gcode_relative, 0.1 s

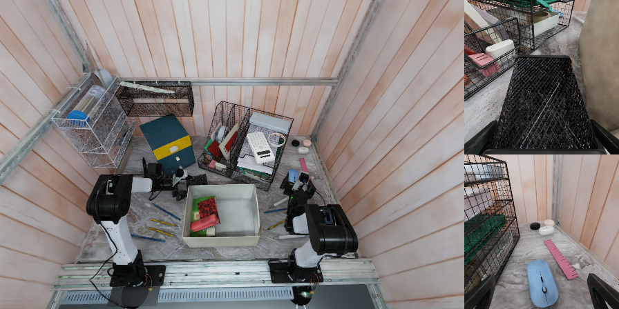R 357 -371 122, 93 -35 -10, -35 -93 -5, 97. L 378 142 42, 20 -90 -38, -98 -21 -1, 93. Camera -120 -55 886, 63 -1 -77, -2 -100 0

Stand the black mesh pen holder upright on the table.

T2 G91 G1 X0.0 Y-1.0 Z-0.4 A0.2 B-0.2 C-0.1 S89.5
